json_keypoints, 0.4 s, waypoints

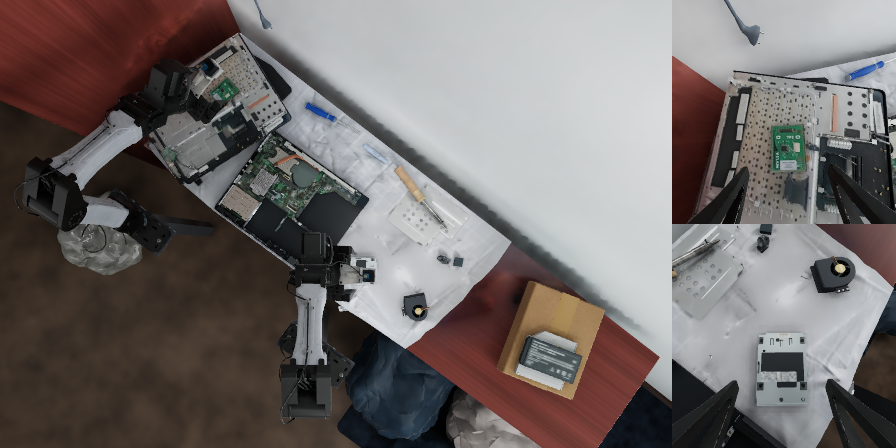R 244 -255 66, 33 -48 -81, -83 -56 -1, 94. L 409 309 125, 61 -10 -78, -22 -97 -5, 82. Camera 282 -170 1265, 3 2 -100, 59 -81 0
{"right": {"points": [204.6, -198.3, 163.4, 291.2, -223.4, 65.9, 197.4, -287.5, 65.3]}, "left": {"points": [335.5, 320.5, 219.5, 397.7, 259.3, 122.6, 420.3, 358.8, 128.1]}}

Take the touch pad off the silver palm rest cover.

{"right": {"points": [203.9, -199.0, 163.1, 290.0, -224.7, 65.2, 195.4, -289.1, 65.7]}, "left": {"points": [354.6, 318.4, 186.2, 417.3, 257.4, 89.8, 439.8, 355.6, 95.0]}}
